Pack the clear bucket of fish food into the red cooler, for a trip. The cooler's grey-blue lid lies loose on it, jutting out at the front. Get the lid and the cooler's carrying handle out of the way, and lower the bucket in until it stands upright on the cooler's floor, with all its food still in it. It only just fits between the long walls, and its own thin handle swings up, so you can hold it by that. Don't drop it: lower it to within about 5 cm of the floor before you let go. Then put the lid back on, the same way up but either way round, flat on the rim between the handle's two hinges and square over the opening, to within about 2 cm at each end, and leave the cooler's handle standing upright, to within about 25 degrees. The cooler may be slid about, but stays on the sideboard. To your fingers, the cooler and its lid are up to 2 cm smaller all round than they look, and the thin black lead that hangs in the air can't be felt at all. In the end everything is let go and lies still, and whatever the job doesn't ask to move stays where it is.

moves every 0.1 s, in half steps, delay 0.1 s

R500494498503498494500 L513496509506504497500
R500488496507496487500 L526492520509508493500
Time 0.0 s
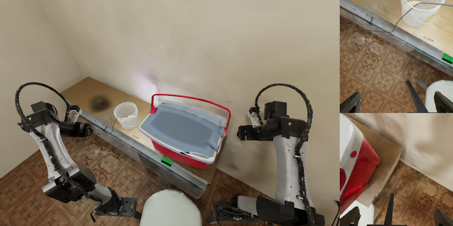C548 R589646342502589545600499498093 L384646347501588548600499499093

R491476491516492477500 L553486536517518488487
R481464484525486470500 L579478549525528482487
R472454480533480465500 L597474558528534477482
R473448484535478463500 L603470557532536477489
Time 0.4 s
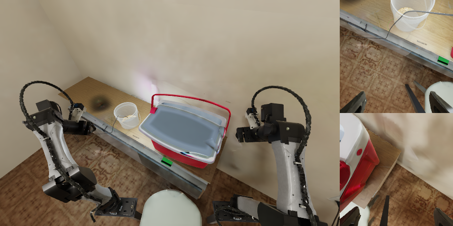C548 R586644340507586551599490503093 L390646352509585553599495490079

R473450494535476463500 L605466555532536477484
R472454504535476463500 L605464553532536475490
R471458511535476465495 L603460553532536475484
R467454513537476465495 L601462551532536475489
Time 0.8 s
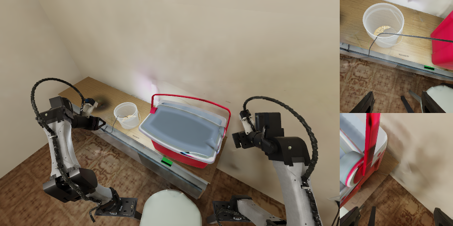C548 R579638337511575565595473515093 L405643360527576559595489471059

R463448515539476466500 L601462549532538475484
R459444518539476468500 L600462547532538475489
R455444518542478470500 L600462547532538475484
R451444518542478472500 L600464545530538473489
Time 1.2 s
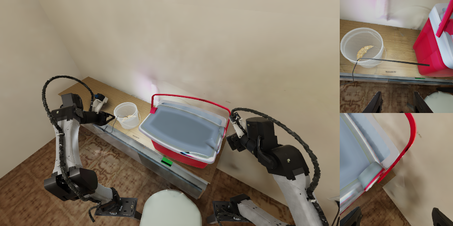C548 R570633337508562578586456526089 L419640368545564562587485453039

R445444517542478472500 L600464545528540473484
R443440515544480474500 L598466546528540473489
R435438512546480476495 L596468544526540474484
R430438508546480478495 L596468540526540474490
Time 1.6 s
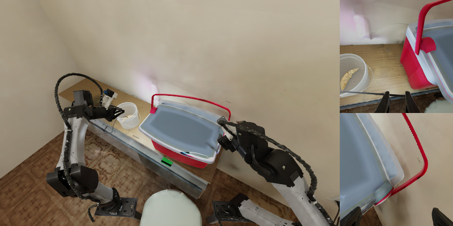C548 R558628338500547588573440532088 L433637375562551560575485435019

R424438501547482482500 L595466536528540475489
R419438495547482484500 L595468534528542475494
R412444484547484484500 L595468530526542476493
R410446476547484484500 L593468530526542476500
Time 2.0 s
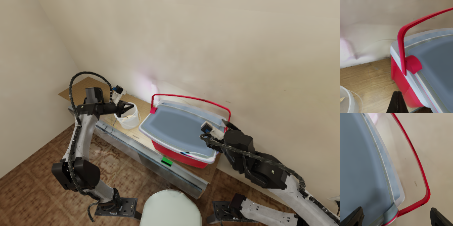C548 R542624337488531594559426532085 L447634381577538552560487421001

R405456464545486484495 L593468526526542476500
R402464456543488484495 L590464522528542475500
R403482444539492483500 L588466522528542477500
R408494436536496481500 L588470522526540480500
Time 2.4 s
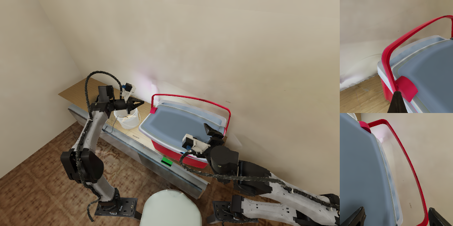C548 R523623329475515596544414525080 L461632386589525539542491410000

R420514431534500479500 L575484536521530486500
R432530432532502475500 L562494545515522489500
R453550442528508471494 L545502552509514493500
R468562453525512470494 L535508553506508495500
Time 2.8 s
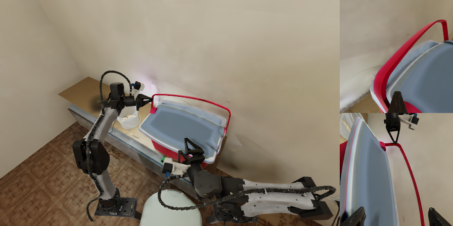C548 R506631316467505594525404514079 L473633393595517528529495404000

R488570475521516470500 L529514554504504498500
R501574490517516470500 L527522554
R510554499510514479500 L520526544
R510538499507510487500 L517524535
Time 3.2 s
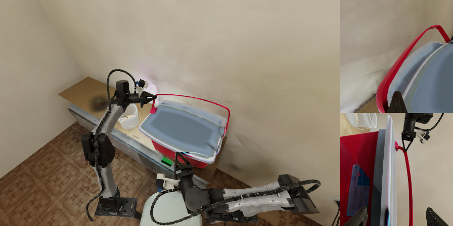C548 R502647312471501596503400502075 L477636400596515525526497403000

R508514499504506496500 L510514523
R506504497 L507506515
R506498497 L507502511
R504496498 L507504509
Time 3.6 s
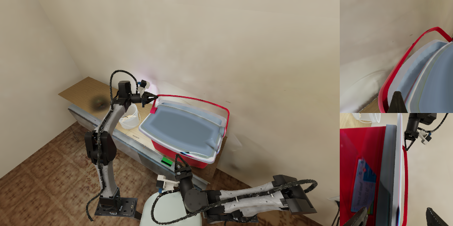C548 R502651312474500596497400500075 L478638402596514525526497403000

R504498498 L507504509
R504498498 L507504509
R504500498 L505504508
L503504506
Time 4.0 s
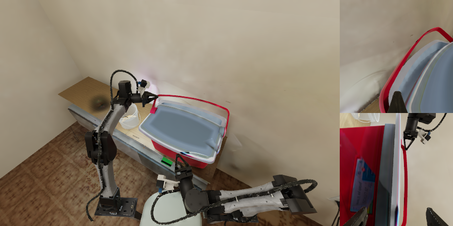C548 R503650312474500597498400500075 L478638403596514526526497404000

L500506504
L500504502
hold
hold
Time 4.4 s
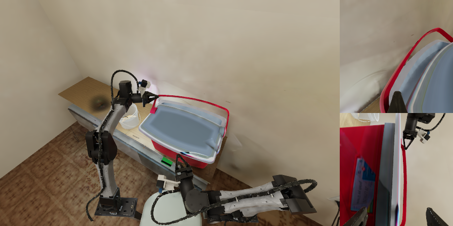C548 R503650312475500597499400500075 L478638403596515526527497404000

hold
R498500504500502500500 L487502493500504500500
R499500510 L475504486500506502500
R498498522500508502500 L442508479505502508500
R499496534500514502500 L413510473511498513500
R498494544500518502500 L398514479520492522514
R498488548500518504500 L402512478527486530505
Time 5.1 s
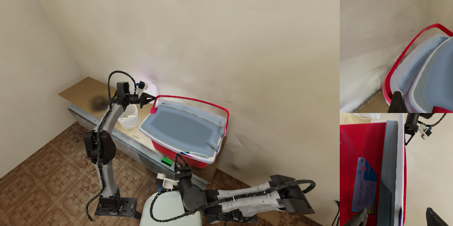C548 R503652314478500598497400500075 L471642403595518527528499404001

R500480550501518508500 L421504473535486533505
R500480550501518508500 L433496470539488535500
R498482544501516506500 L437500467539488537507
R495482539501514506500 L437510473539488537506
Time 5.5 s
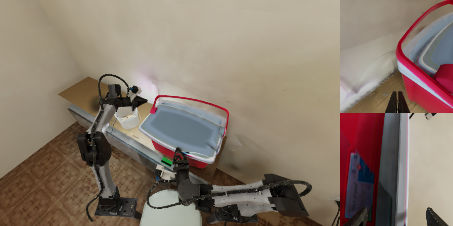C548 R503652322488500599496400500075 L459646403588529538534516407005

R496484524501510506500 L434526476535484537509
R497484514501506506500 L436530479535484537506
R499484508501504506485 L438526481538484539509
R501484508501502506485 L440520485541486539506
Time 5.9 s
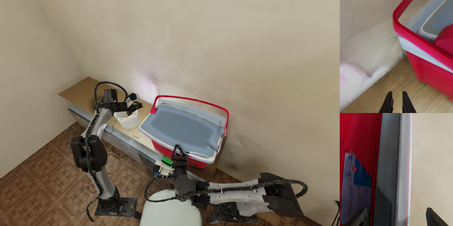C548 R502652325492500600496400500071 L450655400579539548537532413016

R501484508501502506473 L443520487543486538509
R499484508501502506480 L445520489543486538506
R499486506501502506471 L447524491542484541509
R498490504500502504481 L449522492542484541506
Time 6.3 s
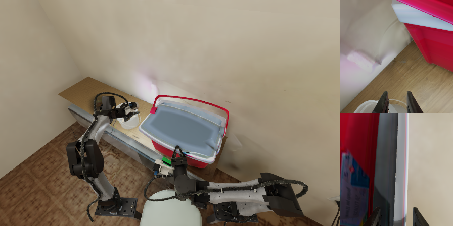C548 R502651325493500600498400500037 L443664398567545558535550421026

R500498502500500500474 L451522494542484541509
R500502502500500500484 L451522496542482541507
R500502500500500500486 L454524500542482541509
R500502500500500500486 L456524502542482541506
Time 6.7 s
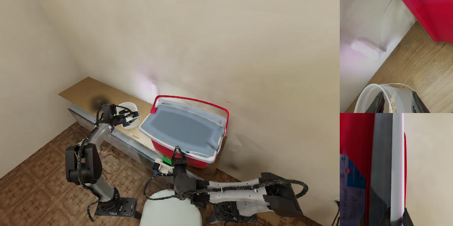C548 R502650326493500600499400500015 L437674397554549569530565430037

R500502500500500498487 L462520503542484543509
L464518505542482543506
L472514506542484543509
L477514510542484543506
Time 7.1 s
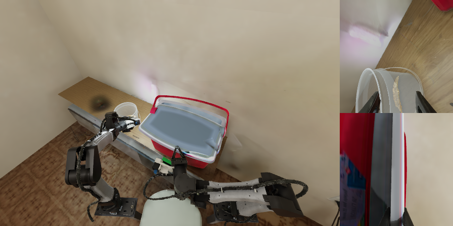C548 R502650326493500600499400500015 L431686396537550578522577441048

L477512512542484543509
L477518516542482543506
L481530518538482541505
L483534517534480541500
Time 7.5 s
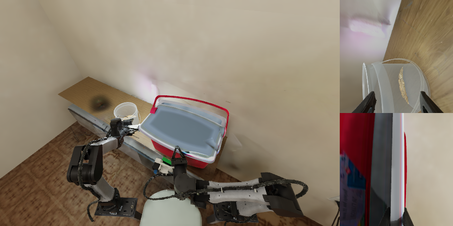C548 R502650326493500600499400500015 L429693397522544587509588453058

L486530519534480541500
L488522521534480541500
L494524521532482539500
L498526518527484536500
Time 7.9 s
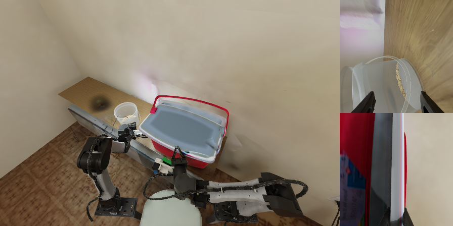C548 R502650326493500600499400500015 L429705399507539592495592461059

L503520512520490526500
L505514508514496519500
L500492504513498511500
L498482504512500505500
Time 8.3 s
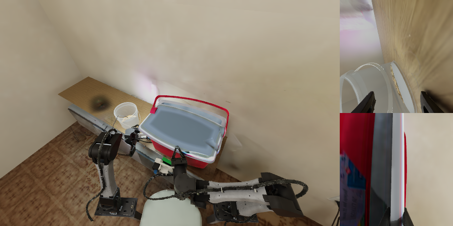C548 R502650326493500600499400500015 L431713400499536593484592465059

L498480502510500503500
L500482500506500503500
L500486500
L502486500
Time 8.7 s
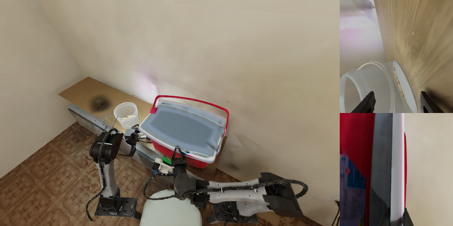C548 R502650326493500600499400500015 L430712401498533594483593467059

L502486500
L500488500
L500490498
L500490498
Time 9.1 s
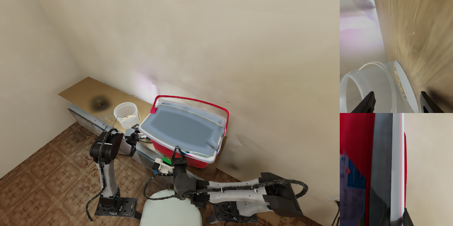C548 R502650326493500600499400500015 L430712401498532595482593468059

L500492498
L500492498
L500492500
L500494500
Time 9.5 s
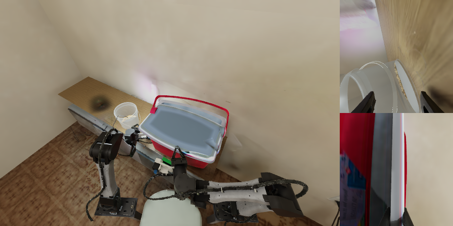C548 R502650326493500600499400500015 L430711401498532595482593468059

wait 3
R500496498 L500504504
R502490498 L499506508498502498500
R501476494 L498508522
R501460490 L497508534
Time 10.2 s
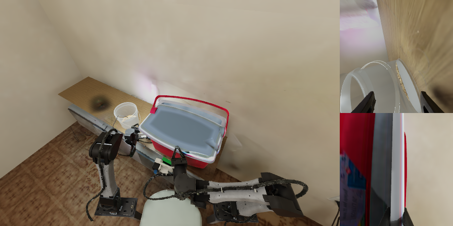C548 R502650326493500600499400500015 L430710401498531595482593469059

R501444484502498498490 L498510546
R505432484 L494522549494502501500
R504420478503496506490 L490534543488500501500
R504408474503494512490 L487536539486500501500
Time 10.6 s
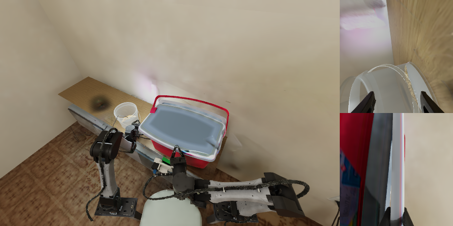C548 R502647325493500600492400500015 L431707408499528596482595473059

R508400471501494514490 L492522525486500499500
R510398471501494516490 L493510513488500497500
R513400469501490514490 L503502494485500491491
R519404466499486514490 L513486487486498483491
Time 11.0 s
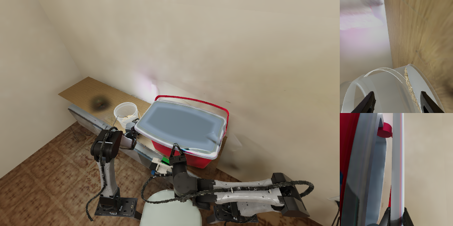C548 R501636322489500599491400499015 L430708411498531595482593469057

R543420458499478514490 L523462482485498469486
R562434450499470514490 L526456480482498459491
R553454461499474516490 L525480482483500467495
R555474463497474514490 L523488486481500462494
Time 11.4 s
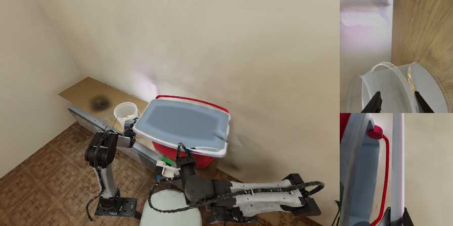C548 R507626316480500598493400498015 L432699409500534594493594466043

R553492461499472510490 L521488488478500456494
R539502462499474506490 L519488492481502462500
R543494460497470510490 L516462501486500457495
R543488458497470512490 L512454503486500451495
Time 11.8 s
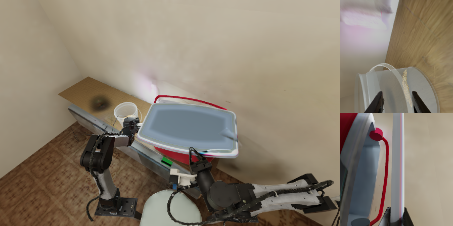C548 R516625310469500595493400498015 L434697407506541591508591459037

R540494448497464512490 L508452505481500445495
R538496447495462514490 L501446508481498441500
R526496448495462514490 L497448508481498439500
R516500448495462512490 L497454506479498440500
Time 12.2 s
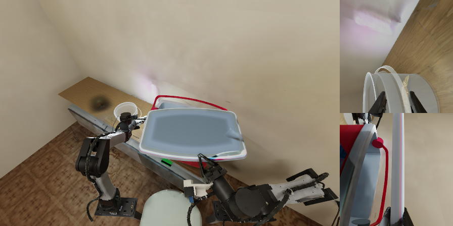C548 R523624303453500588496400497015 L435688408515542589529585455031

R507502447495462510490 L495458506477500440500
R501502448495464510490 L491456509477500440500
R501502448493464511490 L485452511477500440495
R501502448493464513490 L483452514479500440495
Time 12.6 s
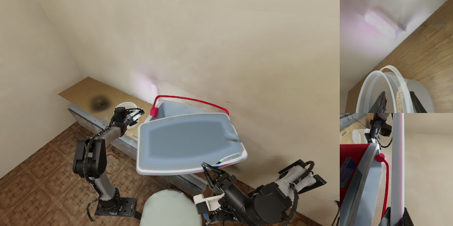C548 R524625294435500576497400497015 L433680410524544587550571451030

R503500448491466513490 L481456516477500440500
R503500448491466513490 L479462518477502438500
R505498447489468511490 L476472522473502438500
R506500449489468511490 L472484525471502438500
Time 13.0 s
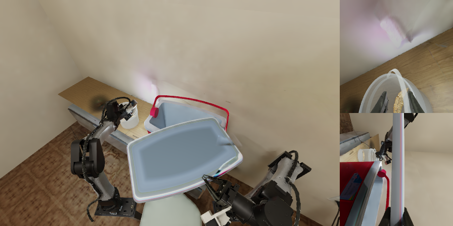C548 R524628284421499561498400497015 L429669413533539586568553449027

R505502447489468511490 L468494527469502438500
R505506445487466511490 L466494527471504438500
R503502446487466511490 L464494529473504440494
R504496449483470512490 L466496529475502446494
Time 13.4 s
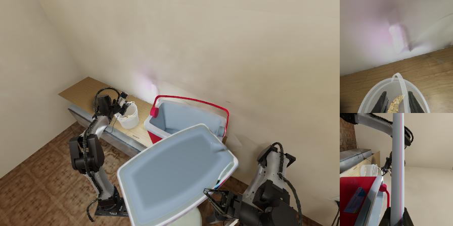C548 R524631274410500544498400495015 L423663419542536583580529447026

R503492462483476510490 L476502522478504456500
R503492466483478510490 L482510520481504464500
R504492472483482510490 L485516515483504469500
R504494472483482510490 L483518516486502475500
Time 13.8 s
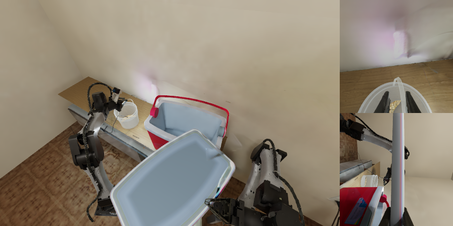C548 R524632267406500533498400494015 L418659422548532582584511446022

R502492476481484510490 L481520514486502479500
R502488480481484510490 L481518516488500481500
R503486486481488510490 L485518513491502485500
R503486486481488510490 L485520513491500489500
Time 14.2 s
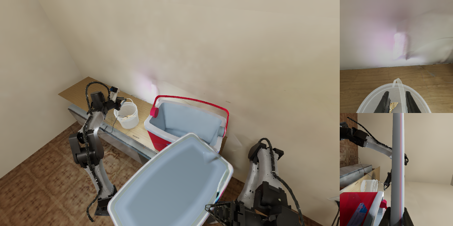C548 R524633264404500528498400494015 L416659424550530581584503446022

R503488486481488508490 L483520516493500491500
R503488486481488508490 L479520516493500493500
R503486488481490508490 L481520514493500493500
R503486492483492508490 L485520509494500495500
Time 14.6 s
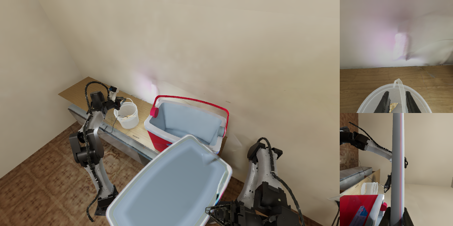C548 R524634262403500525499400494015 L415660425550530581585501447022

R503486494483494508490 L491520507494500495500
R504486496483494508490 L493520507494502495500
R504486496483494508490 L491520507494502495500
R504486496483494508490 L493520507494502495500
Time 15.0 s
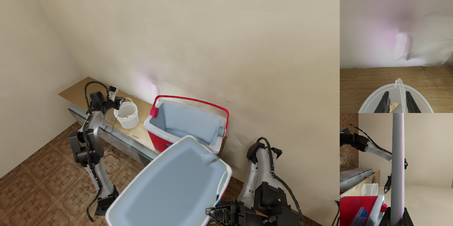C548 R524634262403500524499400495015 L415660425550530581585501447022

R504486498483496508490 L492520505494500495500
R502488500487496507490 L494516503
R500492500490498505490 L498506500
hold
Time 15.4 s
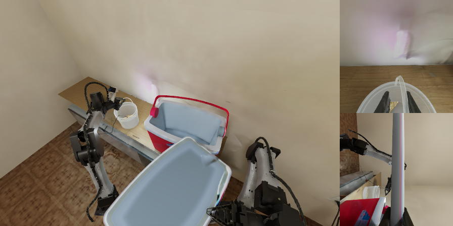C548 R524632262402498522502400501015 L414662426551531580585497447022

hold
hold
hold
hold
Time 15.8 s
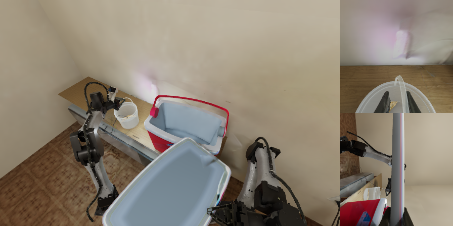C548 R524632261402498521503400503015 L414662426551531580585497447022

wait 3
L500500500502500502478
L500498500502500502478
L500500500502500502493
L500500500502500502495
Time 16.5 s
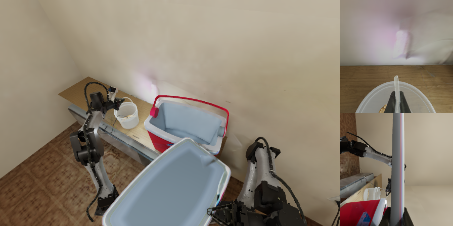C548 R524632261402498521503400503015 L414662426551531580585497447005

L500500500502500502495
L500500500502500502495
L500490498500500500495
L501480494498502498495
L501444486500502496495
L500410476501502494495
L502374458509502491495
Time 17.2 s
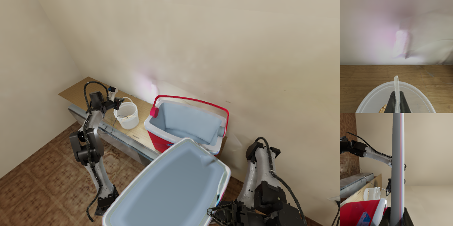C548 R524632261402498521503400503015 L414661425551532580585495447005

L507350437515502491495
L511370441513502493495
L516362432515504493495
L518372426513504491495
